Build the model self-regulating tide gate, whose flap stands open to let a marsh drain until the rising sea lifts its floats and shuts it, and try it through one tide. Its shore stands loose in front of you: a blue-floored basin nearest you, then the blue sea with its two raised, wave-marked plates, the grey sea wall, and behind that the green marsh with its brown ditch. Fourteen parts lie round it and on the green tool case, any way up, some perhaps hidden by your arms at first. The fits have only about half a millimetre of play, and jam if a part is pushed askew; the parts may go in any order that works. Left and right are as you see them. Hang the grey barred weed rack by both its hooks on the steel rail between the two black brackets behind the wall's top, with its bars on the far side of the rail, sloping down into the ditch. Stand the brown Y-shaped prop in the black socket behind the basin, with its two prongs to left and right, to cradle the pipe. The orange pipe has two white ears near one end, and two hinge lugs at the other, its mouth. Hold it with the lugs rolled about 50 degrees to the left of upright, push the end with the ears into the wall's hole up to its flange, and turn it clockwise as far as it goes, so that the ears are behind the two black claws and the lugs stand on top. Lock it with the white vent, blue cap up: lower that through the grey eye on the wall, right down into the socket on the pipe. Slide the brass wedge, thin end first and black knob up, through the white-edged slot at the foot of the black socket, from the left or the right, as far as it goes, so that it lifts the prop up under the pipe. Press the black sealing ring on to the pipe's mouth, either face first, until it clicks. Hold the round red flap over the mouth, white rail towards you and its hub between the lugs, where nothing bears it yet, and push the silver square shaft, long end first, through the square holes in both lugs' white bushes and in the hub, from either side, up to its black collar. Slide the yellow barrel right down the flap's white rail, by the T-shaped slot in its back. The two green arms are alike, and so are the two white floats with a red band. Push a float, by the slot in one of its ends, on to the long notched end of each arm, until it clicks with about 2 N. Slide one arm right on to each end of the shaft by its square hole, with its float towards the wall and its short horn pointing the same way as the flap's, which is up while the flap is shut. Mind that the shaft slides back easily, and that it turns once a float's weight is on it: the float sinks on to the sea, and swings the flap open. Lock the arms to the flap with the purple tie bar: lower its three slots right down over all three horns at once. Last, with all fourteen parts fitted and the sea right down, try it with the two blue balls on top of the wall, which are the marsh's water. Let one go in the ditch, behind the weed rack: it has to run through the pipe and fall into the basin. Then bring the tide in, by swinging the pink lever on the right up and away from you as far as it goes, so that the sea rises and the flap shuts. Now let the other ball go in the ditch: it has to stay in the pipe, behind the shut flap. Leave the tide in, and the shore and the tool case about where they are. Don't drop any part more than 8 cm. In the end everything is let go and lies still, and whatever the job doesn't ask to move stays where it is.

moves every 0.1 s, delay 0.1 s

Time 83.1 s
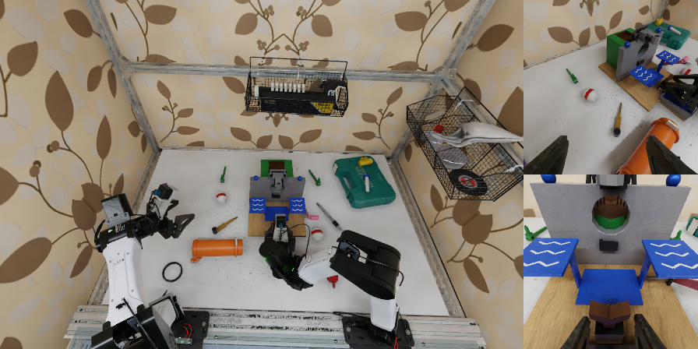C550 R518706358500528596600497500042 L441665353557544569578496438076

R498483507503502507506 L473454492491478507500
R497483502503502507500 L476461493495482505500
R497481495503502507500 L483484494494487502500
R498479488503502506500 L489498496494492500500
R495474483502499504500 L494505497495495499500
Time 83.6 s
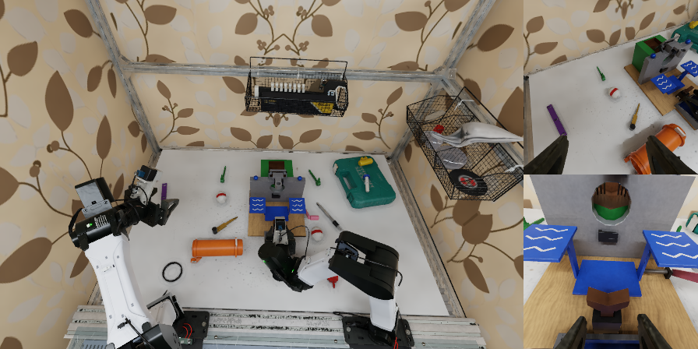C550 R518707356501530595600495501048 L433647352537551578589503455076

R493470482501497501500 L495504499496496499500
R482463486498492498500 L496501499498497500500
R472460489495488495500 L496500499499497500500
R465458495494486493500 L497499500
R463460499492484492500 L498498500
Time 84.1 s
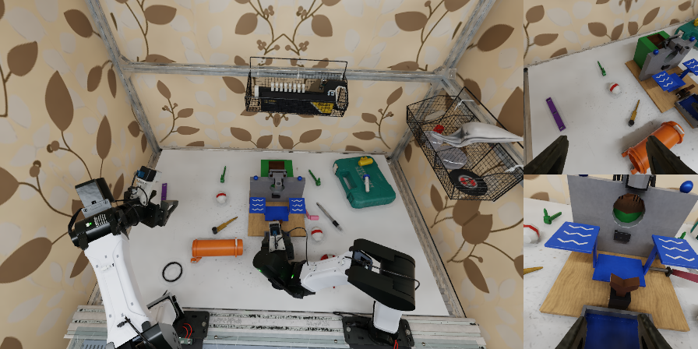C550 R513701349494534594599488510048 L432649351536554577591500458076

R467468500491483490500 L499498500
R471473500491483488500 L500498500
R473475500491482488513
R474474500491482489513
R474475500490481489521
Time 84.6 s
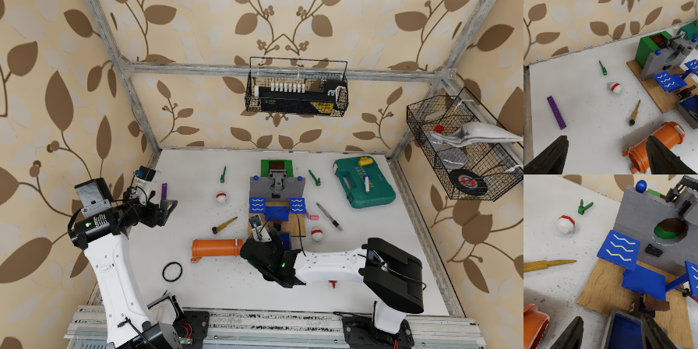C550 R501694348483548586592475532057 L432649351535554577591500459076

R474475499490481489515
R475478499489480488522
R477482499489480487515
R479489498488478486507
R480492497487477485500
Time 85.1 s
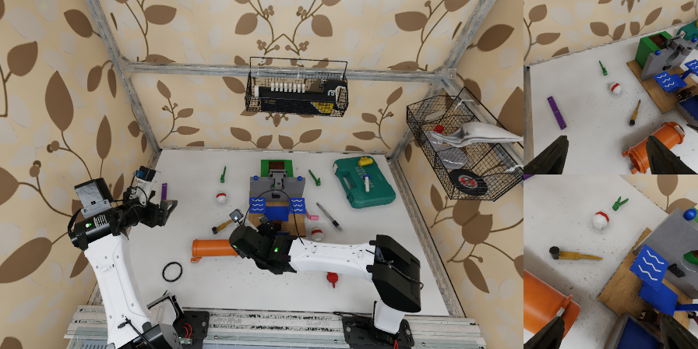C550 R491687346473563573577468556088 L432648351535554577591500459076

R481493496486476486500
R481492495486476488500
R483493494486475489500
R484494492486475490500
R484495492485474492500
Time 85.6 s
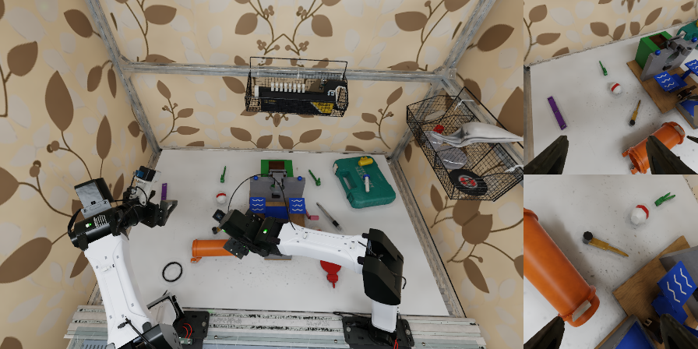C550 R484687344470580552552468579088 L432648351535554577591500459076

R485496491485474493500
R486498491485474494500
R486500490484474495500
R485502489483473497500
R484504488482472499500
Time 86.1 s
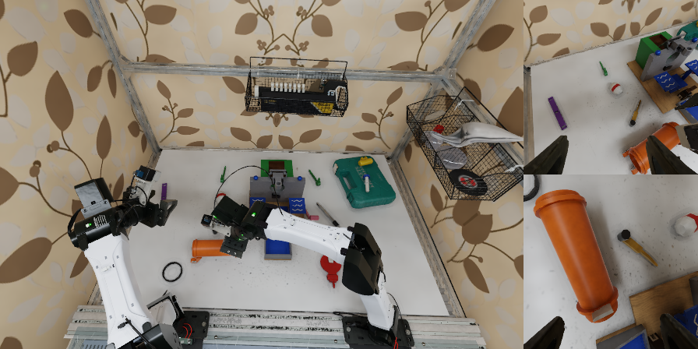C550 R478690341469591527523480595088 L432648351534553577591501459076

R483508490484474501500
R482511492485476503500
R485510496489482504500
R487507499492487505500
R491497502495492506500
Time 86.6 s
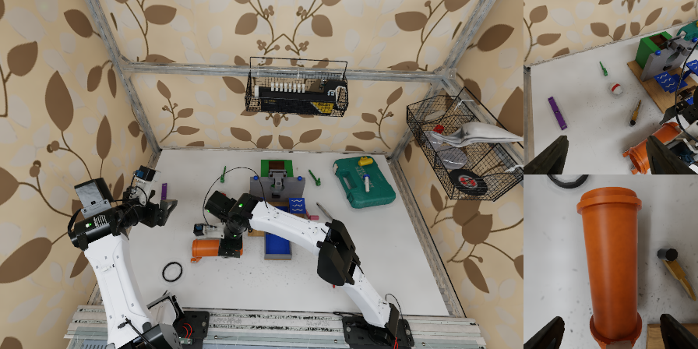C550 R473699338470595501497498600088 L432648351534553577591501459076

R492489505497495507500
R493485507499497507500
R493485508500498507500
R494487508500499507500
R494487508500499507500
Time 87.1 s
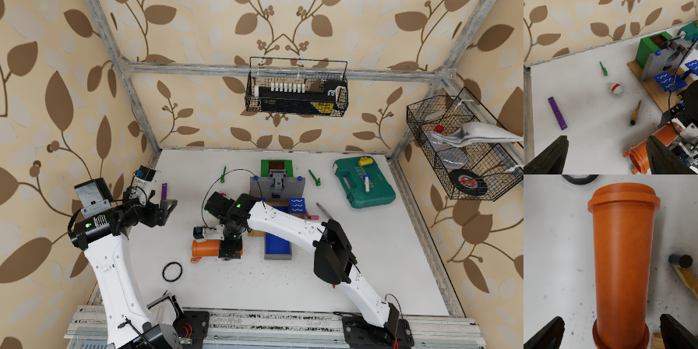C550 R472700337470595496492501600088 L432648351534553577591501459076

R494488507500499506500
R494488506501499505500
R494490503501499504500
R496495500
R499499499
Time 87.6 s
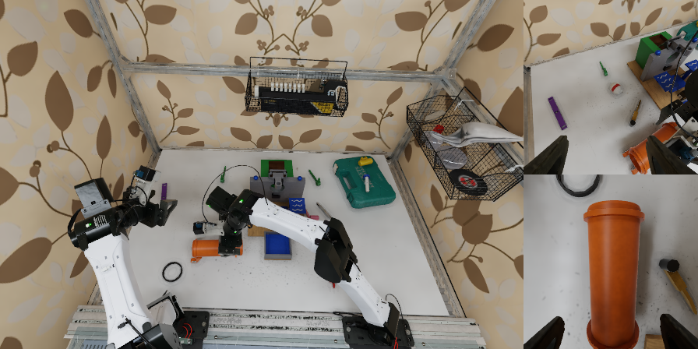C550 R471697339465594496491501600088 L432648351534553577591501459076

R499499500
hold
hold
hold
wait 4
R502501500
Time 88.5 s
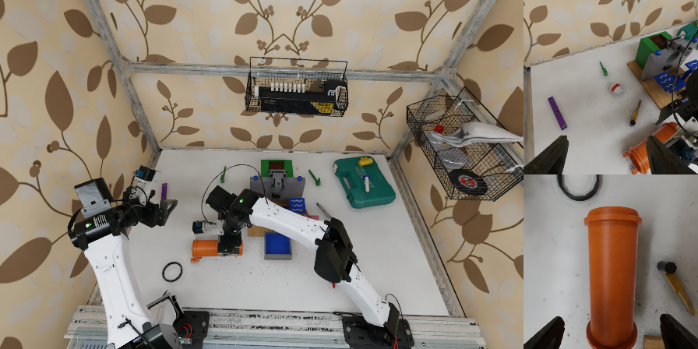C550 R470697339464593496491501600088 L432648351534553577591501459076

R502501500500501500500
R502501500
R501501499
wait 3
R500497501
R500496501
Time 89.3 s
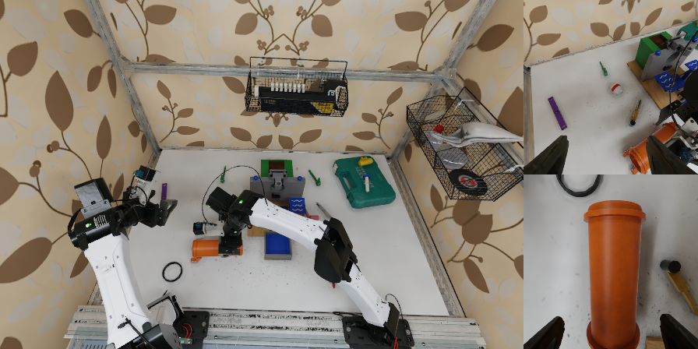C550 R471698339465594496491501600088 L432648351534553577591501459076

R500496501
R500495500
R500494501
R500494500
R500496501
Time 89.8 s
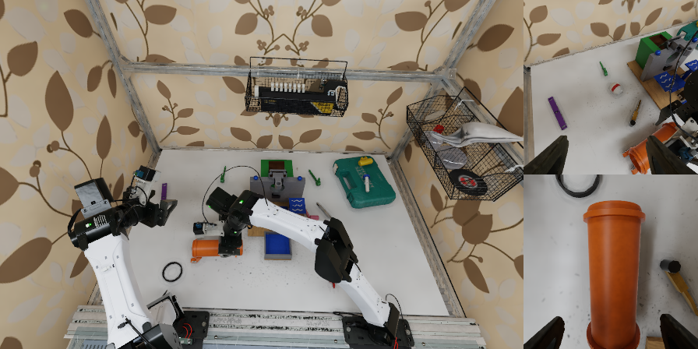C550 R471698339465593496492501600088 L432648351534553577591501459076

hold
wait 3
R497506501
R494512501501500499500
R491522501
R488533502501500498500
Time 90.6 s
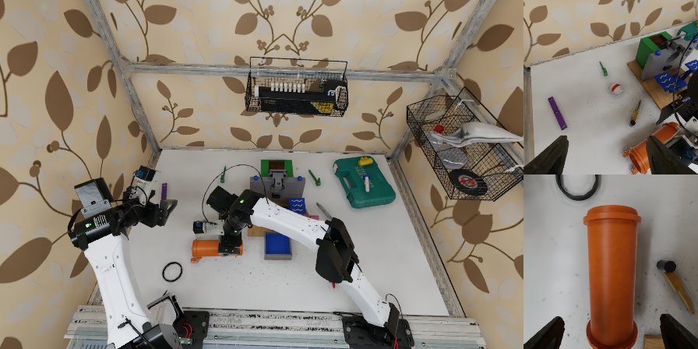C550 R470697339464593497492500600088 L432648351534553577591501459076

R488541500500500497500
R490548497498500495500
R494544494497499495500
R496537493497499495500
R498528494498499496500
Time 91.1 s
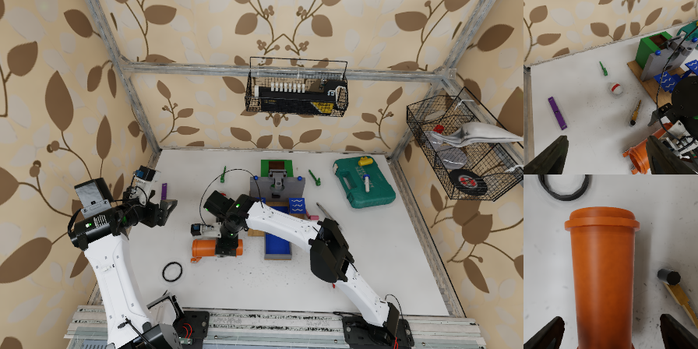C550 R467704341464593499493499600088 L432648351534553577591501459076

R498524495498499497500
R499523495498499496500
R500523494498499496500
R500523494498499496500
R500523494498499496500
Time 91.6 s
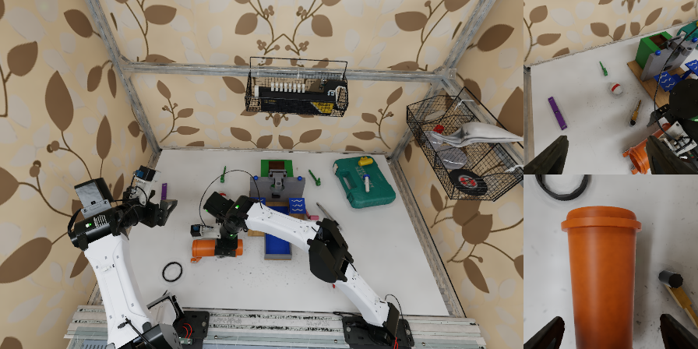C550 R467705341463593499493498600088 L432648351534553577591501459076

R501521494498499496500
R501515496498500497500
R501505499
hold
R500497501
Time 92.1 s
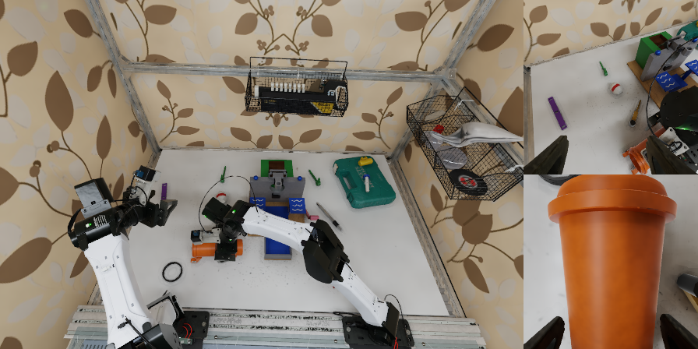C550 R467711339467594497492501600088 L432648351534553577591501459076

R500497501
R500497501
R500497501
R500497501
R500497501
R500497501
R500497501
R500497501
R500496502
R500494503
R500495502
R500496501
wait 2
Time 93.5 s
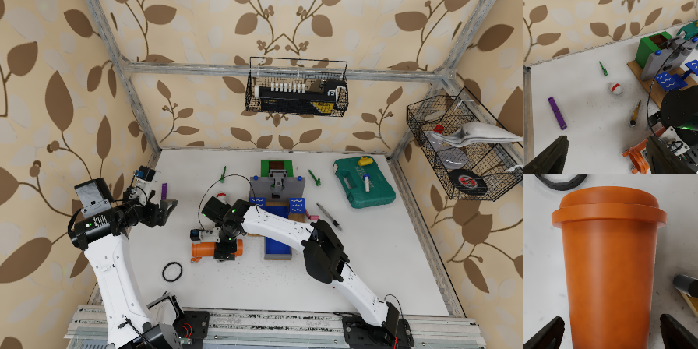C550 R466710339466594497492501600088 L432648351534553577591501459076

R501499500500500500460
R501499500500500500460
R500499499500499500460
R500499500500499500460
R500499500500500500460
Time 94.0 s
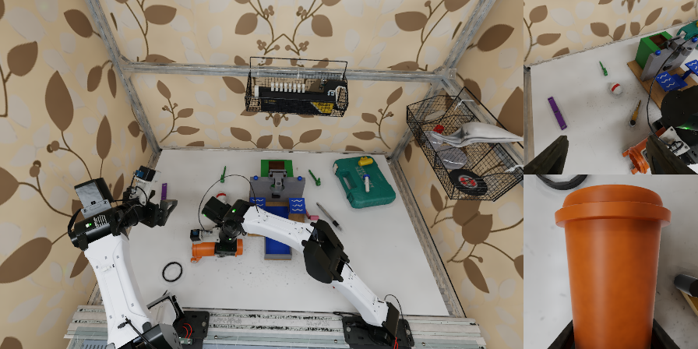C550 R466710339466594497492501600056 L432648351534553577591501459076

R500499500500500500460
hold
hold
hold
hold
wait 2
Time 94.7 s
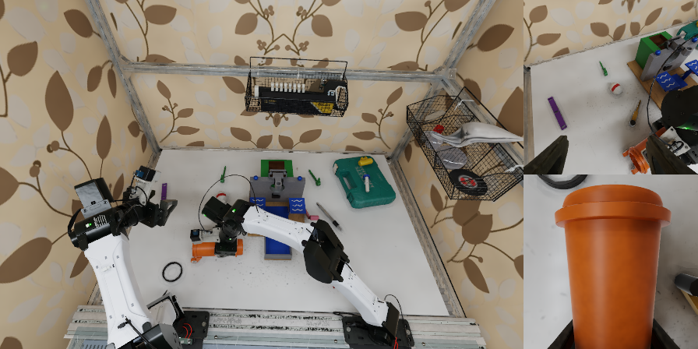C550 R467710339467594496492501600056 L432648351534553577591501459076

R501497499
R502494497500499499490
R501483499500499501490
R500471502500499503490
R494452511503498512490
R489436518505497519490
R491429526507497526490
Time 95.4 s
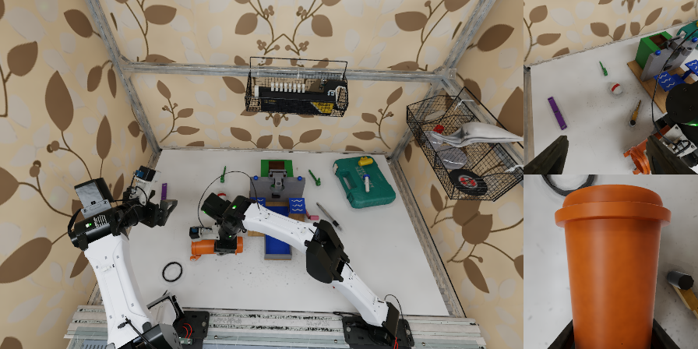C550 R467704339466594496492501600056 L432648351534553577591501459076

R489420532509497532490
R488424533511496533490
R486433531512495533490
R485444528514493532490
R486448527515493531490
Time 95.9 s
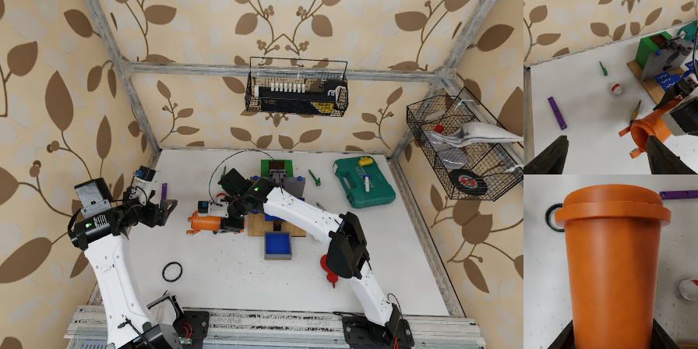C550 R468685351442581504493490599056 L432648351534553577591501459076

R487443530518492533490
R489433534521492536490
R493428535524492536490
R496426534526492536490
R498427530528491534490
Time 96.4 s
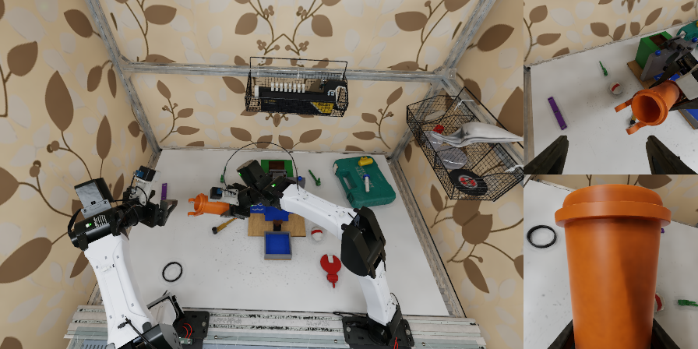C550 R469678363423562511493475597056 L432648351534553577591501459076

R500430526528491532490
R502429523530491531490 L502494504499498493500
R505428522532491531490 L504488507498495486500
R511422522538490532490 L509478516496493473505
R517417523543490533490 L513468523496491464505
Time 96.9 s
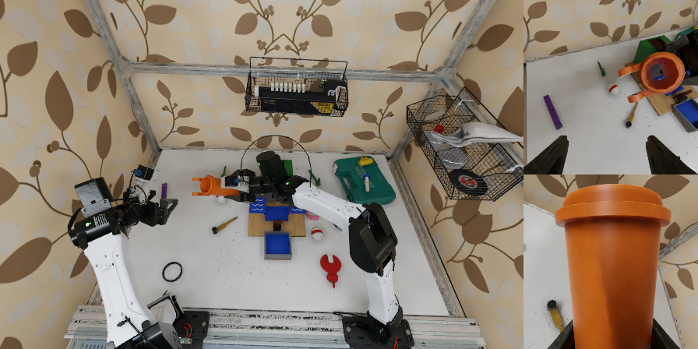C550 R472668375409537518498451587056 L432648352537553577592492462077

R526415524550490534490 L521465529493492458510
R532415523556490533490 L527467530490494454508
R535426520560490530490 L532469530486496452500
R535441517561490526490 L534471528483498451500
R526465515557491521490 L539472525480501453500
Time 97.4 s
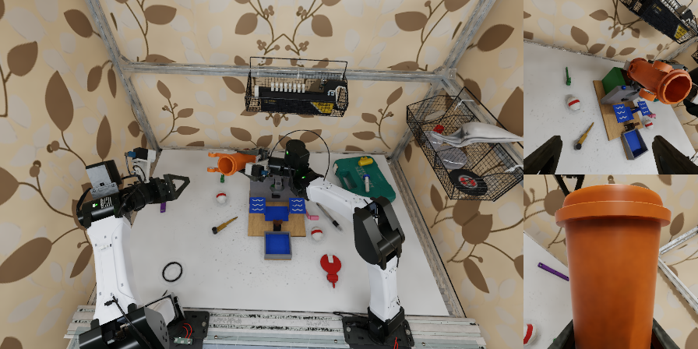C550 R483647389402496518513416553056 L442641362556541572577442473087

R519477513553493517490 L541472523478503455500
R510480505542494513490 L544476518478507461500
R504479498533495510490 L545479515478509466500
R502478493523497508490 L538484511483508476500
R502481494516499507490 L529487508488507484500
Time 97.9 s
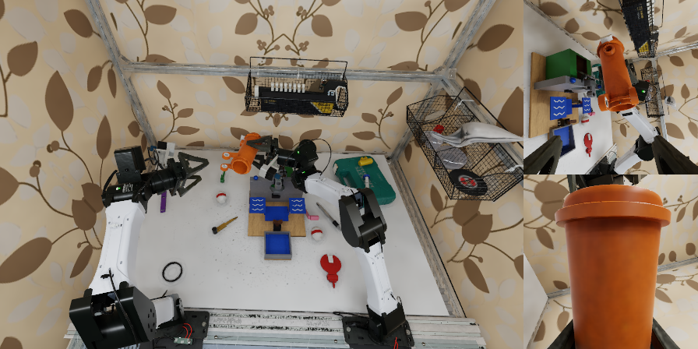C550 R488644396402479503522403512056 L460638368579528555537407494087

R503488495510501505490 L515488506495503491500
R502492498507502504490 L506489505499501496500
R502494500505502504490 L501490505
R502495500505502504490 L500492504
R502495501504502503490 L500492504
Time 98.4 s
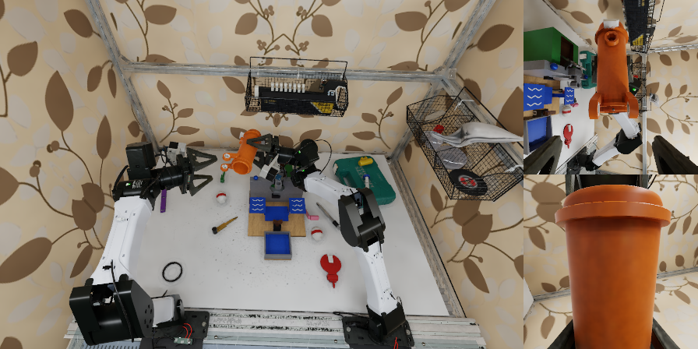C550 R488641395403476499524403504056 L466637369584524549527404502087

R501497501502502502490 L500492504
R501498502 L500493504
R500499503 L500496503
R500500503 L500498502
R500500502
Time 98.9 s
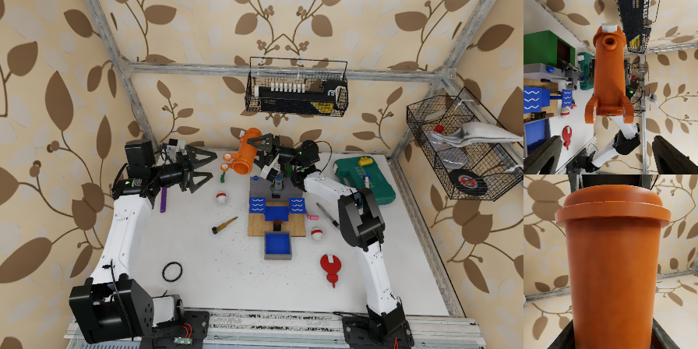C550 R489640394403474499526403501056 L466635370584523549527404500087

R500501502
R500502502
hold
hold
hold
